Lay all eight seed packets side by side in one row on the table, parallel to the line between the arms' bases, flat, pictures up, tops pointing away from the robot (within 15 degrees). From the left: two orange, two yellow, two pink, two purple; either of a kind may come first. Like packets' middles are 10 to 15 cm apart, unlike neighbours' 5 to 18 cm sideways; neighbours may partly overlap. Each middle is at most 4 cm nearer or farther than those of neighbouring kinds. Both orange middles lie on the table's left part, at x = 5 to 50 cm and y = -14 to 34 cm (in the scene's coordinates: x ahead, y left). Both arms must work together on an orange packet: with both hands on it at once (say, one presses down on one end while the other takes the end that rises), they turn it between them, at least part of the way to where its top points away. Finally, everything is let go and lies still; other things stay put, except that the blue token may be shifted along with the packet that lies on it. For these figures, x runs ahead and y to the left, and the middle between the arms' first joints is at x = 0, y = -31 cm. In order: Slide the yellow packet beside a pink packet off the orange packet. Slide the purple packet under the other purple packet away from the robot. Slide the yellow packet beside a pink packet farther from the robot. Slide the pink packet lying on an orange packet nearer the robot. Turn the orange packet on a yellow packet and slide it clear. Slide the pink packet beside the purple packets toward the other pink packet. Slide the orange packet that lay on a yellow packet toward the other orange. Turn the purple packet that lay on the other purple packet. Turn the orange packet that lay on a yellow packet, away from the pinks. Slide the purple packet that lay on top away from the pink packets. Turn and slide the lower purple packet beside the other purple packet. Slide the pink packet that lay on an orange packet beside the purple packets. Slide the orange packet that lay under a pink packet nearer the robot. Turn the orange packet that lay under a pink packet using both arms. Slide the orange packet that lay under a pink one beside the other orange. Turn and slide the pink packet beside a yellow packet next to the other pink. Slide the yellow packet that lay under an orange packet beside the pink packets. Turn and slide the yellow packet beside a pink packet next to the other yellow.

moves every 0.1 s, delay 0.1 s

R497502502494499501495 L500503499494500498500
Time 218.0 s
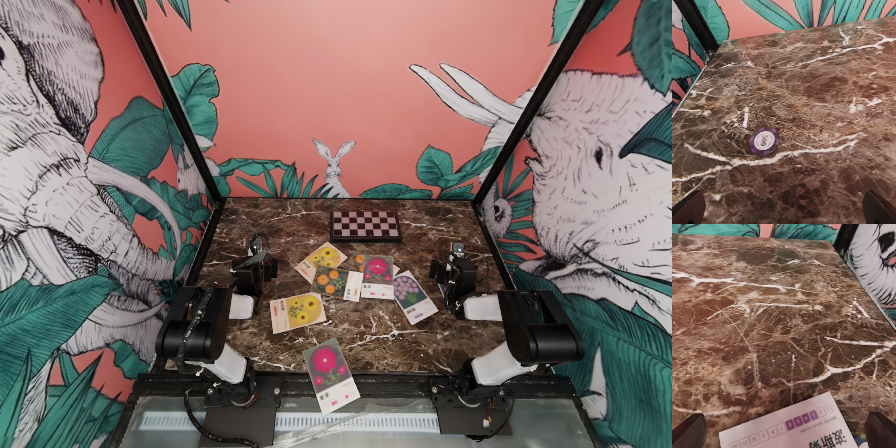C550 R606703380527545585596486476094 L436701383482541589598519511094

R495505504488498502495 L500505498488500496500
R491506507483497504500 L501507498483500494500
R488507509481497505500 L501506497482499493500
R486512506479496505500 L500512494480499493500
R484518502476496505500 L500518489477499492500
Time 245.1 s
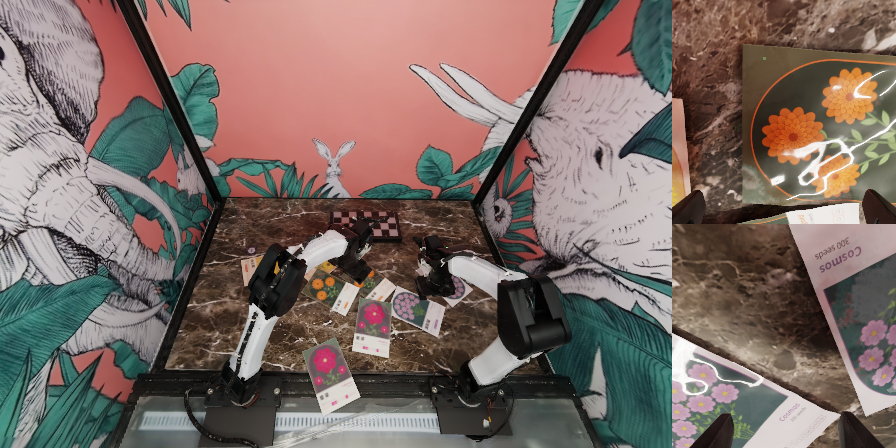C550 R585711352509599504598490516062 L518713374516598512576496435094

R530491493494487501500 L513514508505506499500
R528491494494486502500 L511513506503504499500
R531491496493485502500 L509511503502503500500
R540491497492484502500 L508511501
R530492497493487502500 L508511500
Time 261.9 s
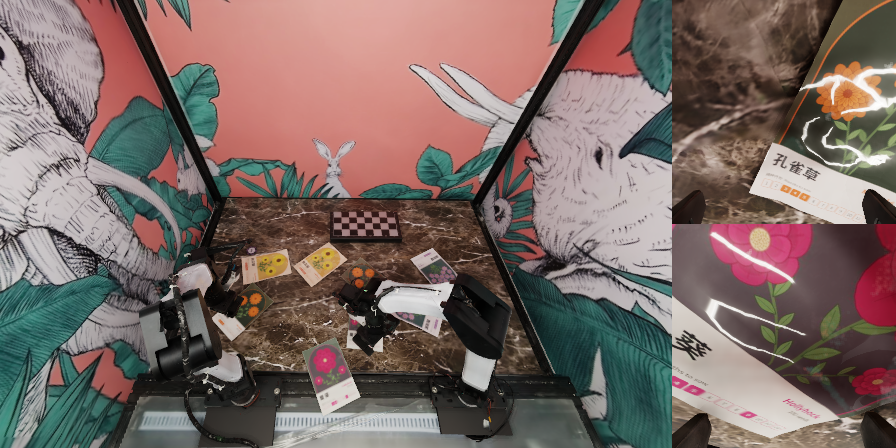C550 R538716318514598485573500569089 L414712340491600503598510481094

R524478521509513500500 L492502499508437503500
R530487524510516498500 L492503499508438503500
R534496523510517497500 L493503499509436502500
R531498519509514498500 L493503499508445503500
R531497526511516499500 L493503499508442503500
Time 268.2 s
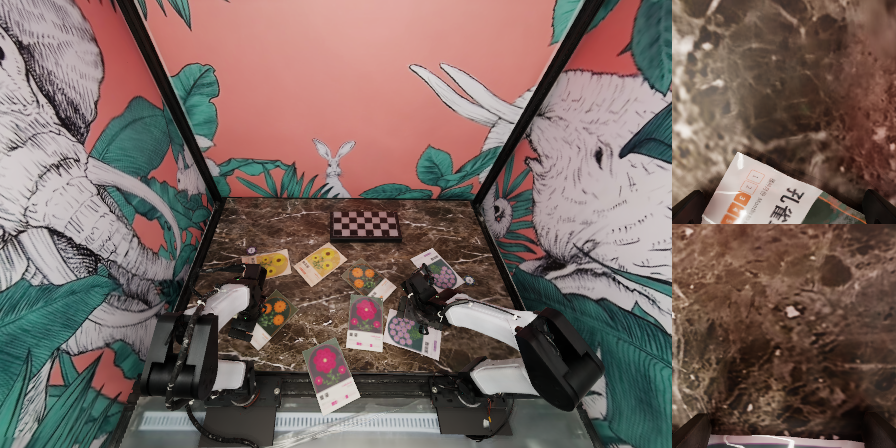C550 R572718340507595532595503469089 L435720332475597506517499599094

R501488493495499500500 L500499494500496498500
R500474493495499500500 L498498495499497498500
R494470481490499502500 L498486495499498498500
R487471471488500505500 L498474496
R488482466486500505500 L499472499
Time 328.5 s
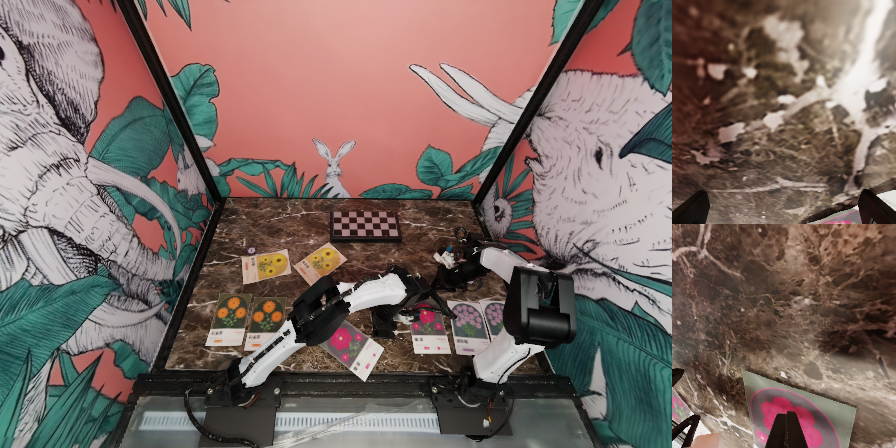C550 R584707357452588504588548496000 L534718332478597498502499400089

L499483504
L498490503
L498493503
L500493504
L501494504
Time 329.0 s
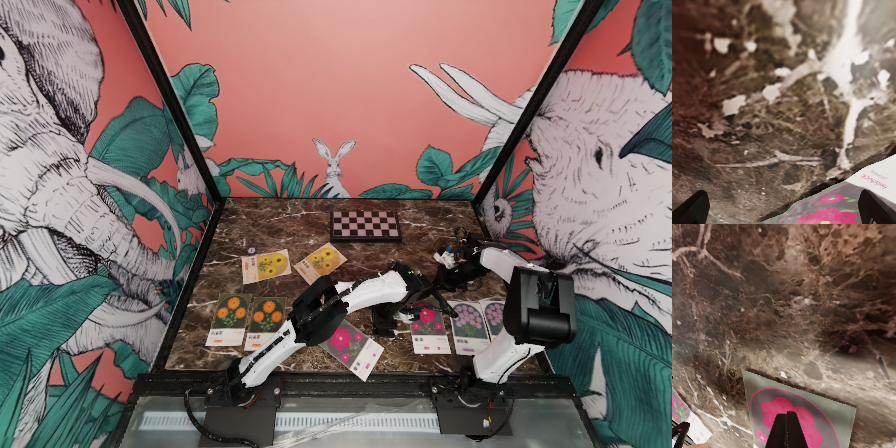C550 R584707357452588504588548496000 L534714332476597498502498400089

L501494504
L502494503
L502496502
L501498502
hold
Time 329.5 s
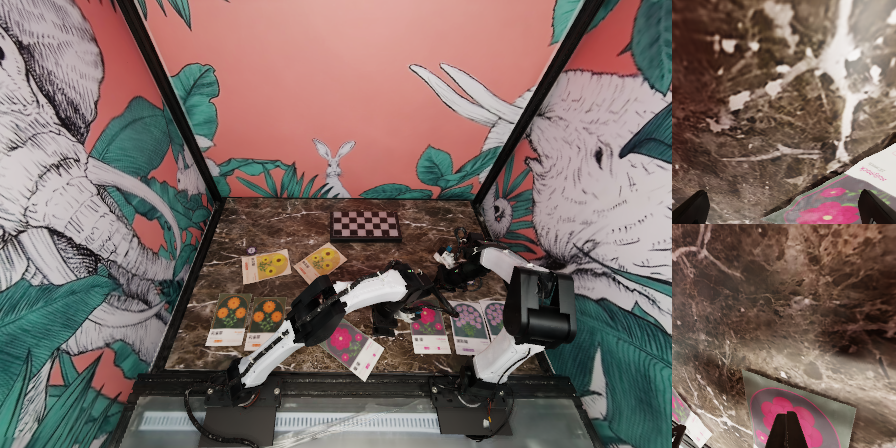C550 R584707357452588504588548496000 L534712332478598499500499400089

hold
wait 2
L494499495500492500479
L489496490501485499479
L480494482501479499488
L475494476501475498500
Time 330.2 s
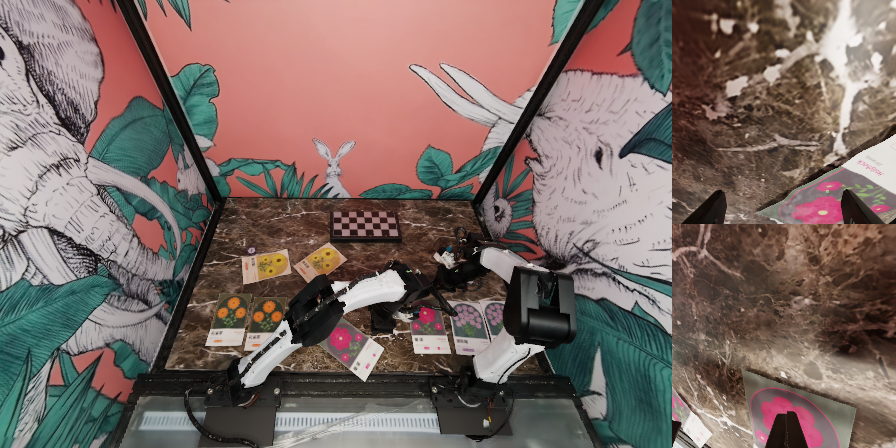C550 R584707357452588504588548496000 L531711331477597498505499400069

L475498472500473497500
L476502470500472497500
L478506470500471497500
L478507470500471497500
L478507468500471497500
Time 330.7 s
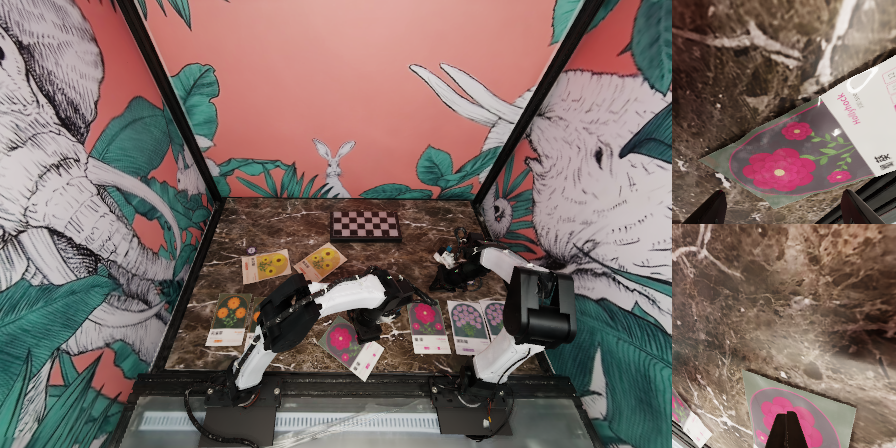C550 R584707357452588504588548496000 L516708321479597493537501407069

L479506468500471498500
L479508468499472498500
L481510471499474499500
L486511477499479499500
L492514482499481500500
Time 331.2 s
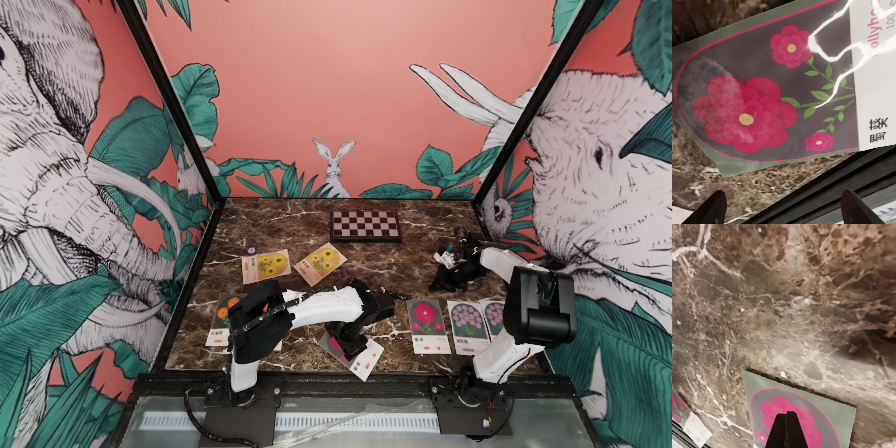C550 R584707357452588504588548496000 L507709311482598488561501421069

L495517485499483500500
L494519485499485500500
L494517486499487500500
L496514488499489500500
L499511491499492499500
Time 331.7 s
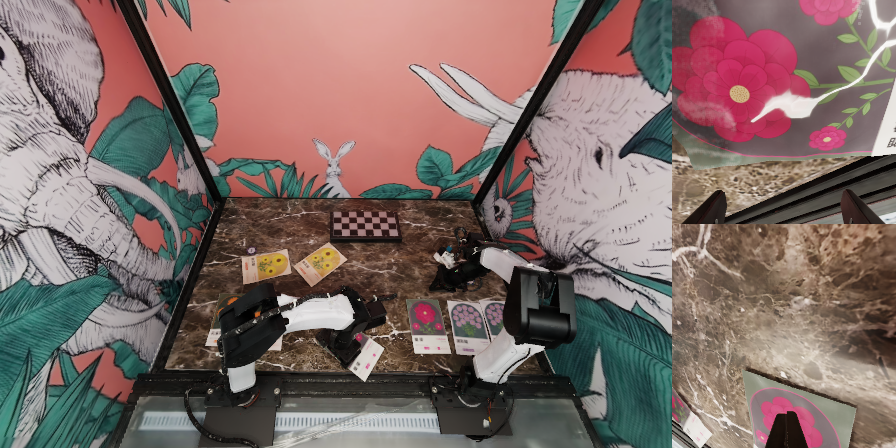C550 R584707357452588504588548496000 L503713306485598485574502433069

L500512492499493500500
L499513492498493500500
L498514493498492501500
L497514493498493501500
L498512494498494501500
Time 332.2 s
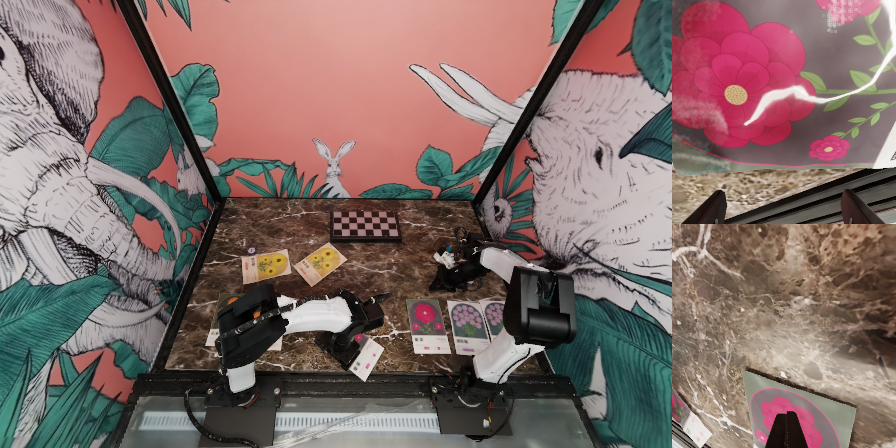C550 R584707357452588504588548496000 L503715305487598484578501438069

L498510494498496501500
L498508495498497502500
L497508494498497502500
L497508495498498502500
L496508495498498502500
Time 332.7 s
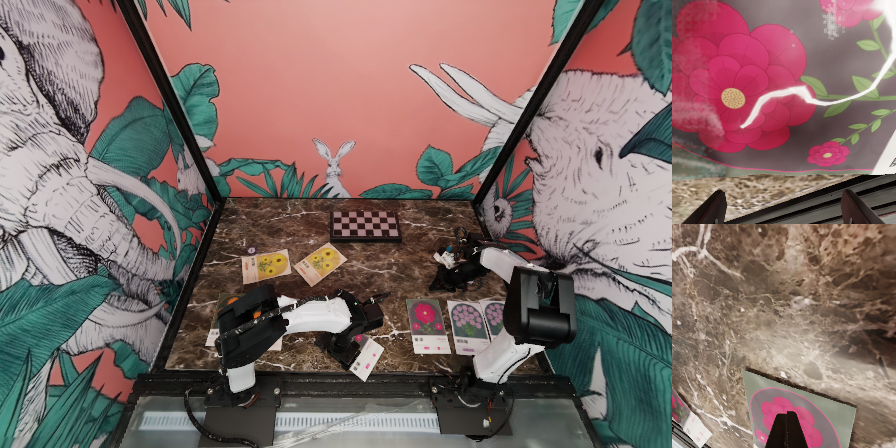C550 R584707357452588504588548496000 L503716305488598484579500439069

L496507495499498502500
L497506496
L499504498
L500503498
L500502499
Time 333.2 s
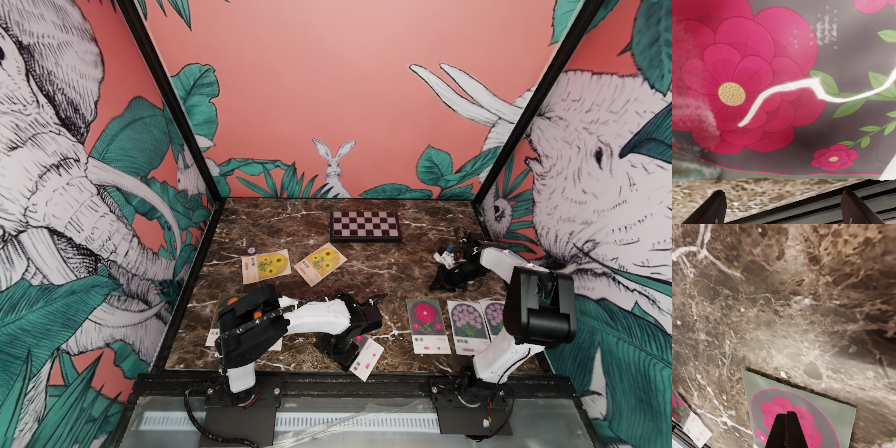C550 R584707357452588504588548496000 L502717304487598483581500441069

hold
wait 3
L500505500
L500509500
L502509504
L505505508
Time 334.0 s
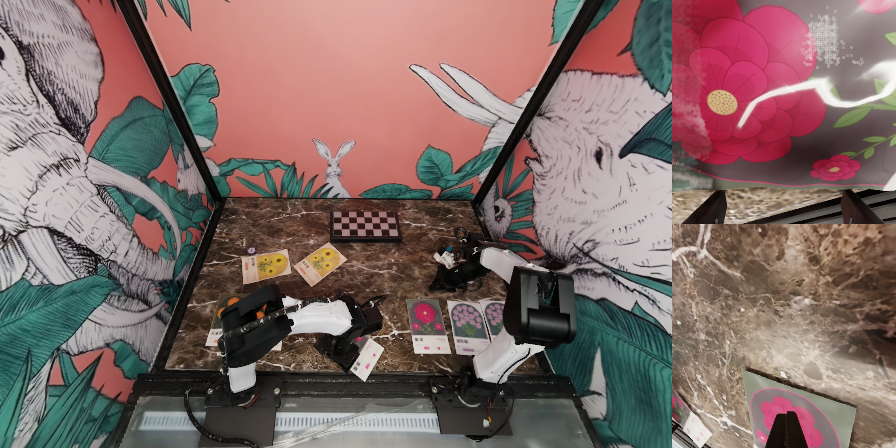C550 R584707357452588504588548496000 L502719304486598483581501441069

L509502512499500499500
L513502516
L516502522
L518502527
L521502533502502497500
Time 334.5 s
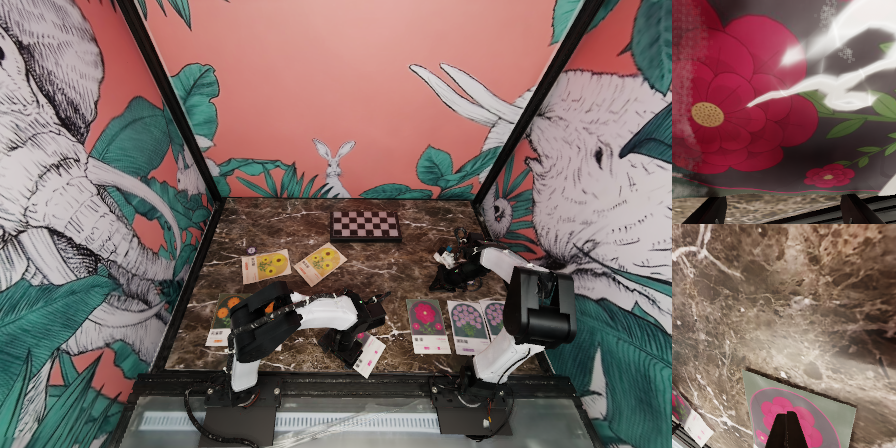C550 R584707357452588504588548496000 L505719306486597479581499442069

L523501536502504497500
L523501538502509496500
L521501538502514496500
L516502534501521497500
L512502531501525498500
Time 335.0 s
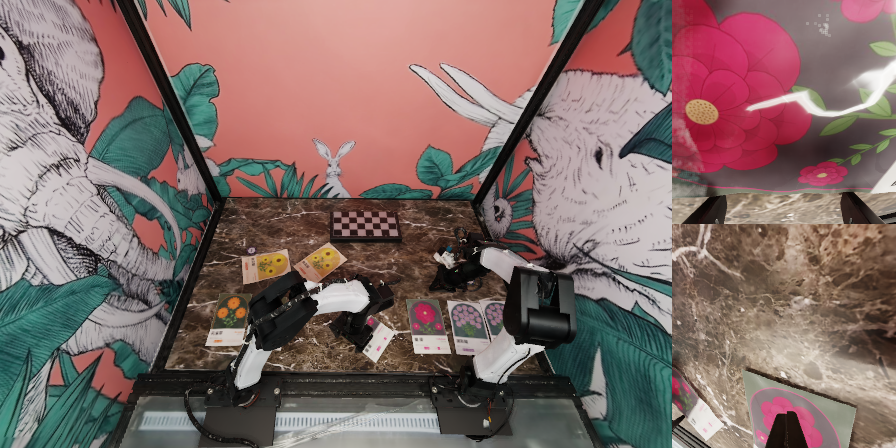C550 R584707357452588504588548496000 L514719317487597479578497438069

L510503528502528499500
L509503527502529499500
L510503527502530499500
L512503527502530499500
L514503526501530499500
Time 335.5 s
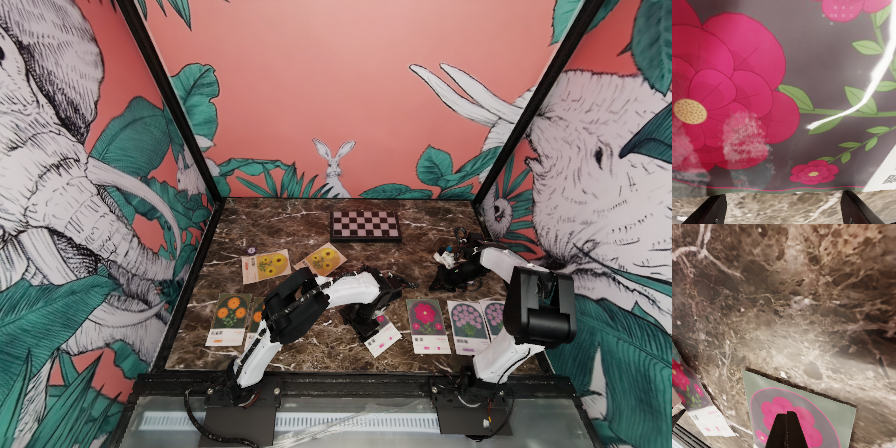C550 R584707357452588504588548496000 L519719326482597485553496415069

L514503525501530499500
L515503522501530499500
L515503520501530500500
L517503518501529500500
L517503517501528501500
